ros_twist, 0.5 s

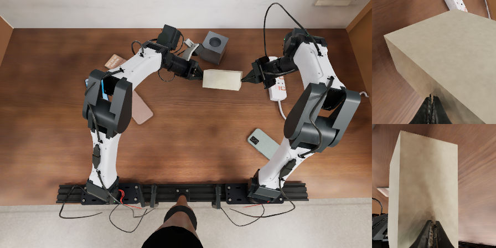R 392 -226 144, 13 62 -77, -82 -37 -44, 0. L 424 -73 116, -2 -82 -58, -57 -47 67, 0. Camera -17 -2 806, 34 -1 -94, 0 -100 1

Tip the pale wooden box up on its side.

right_twist: {linear: {x: -0.009, y: 0.058, z: 0.003}, angular: {x: 0.05, y: 0.51, z: -0.26}}
right_gripper: {position: 0.000}
left_twist: {linear: {x: -0.020, y: 0.063, z: -0.003}, angular: {x: 0.05, y: 0.51, z: 0.20}}
left_gripper: {position: 0.000}
